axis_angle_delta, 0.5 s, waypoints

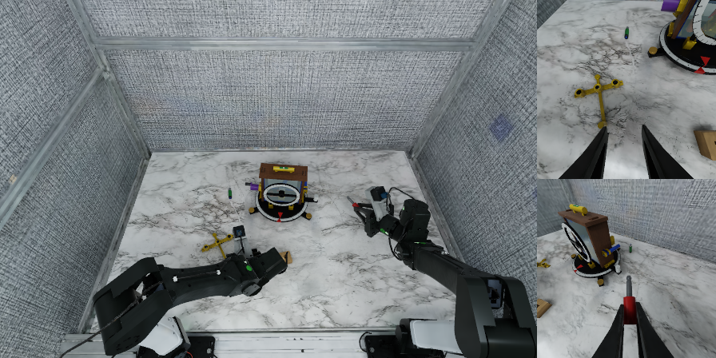R 367 -228 139, 77 53 -37, 56 -83 0, 14. L 246 143 69, 70 23 -68, 26 -96 -6, 44. Camera -119 60 885, 63 0 -78, -1 -100 0

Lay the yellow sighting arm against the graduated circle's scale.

right rotation: 0.14 0.98 0.16 0.1; gripper: 0.0
left position: -2.4 3.6 -1.2; rotation: -0.11 -0.21 0.97 14.0; gripper: 4.4
